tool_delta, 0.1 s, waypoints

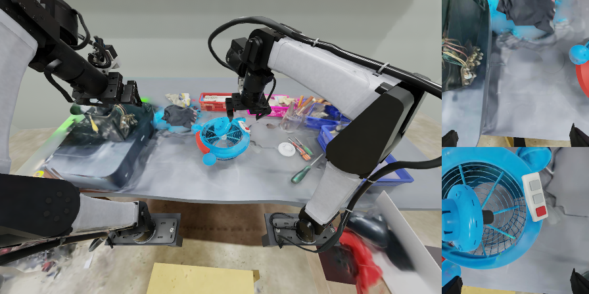R 85 343 397, -3 98 22, 99 0 13, 92. L -280 254 352, 3 89 46, 100 -3 -1, 92. Camera 564, 1 79 61, 100 -1 0

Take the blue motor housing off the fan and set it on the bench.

R516463509499505502500
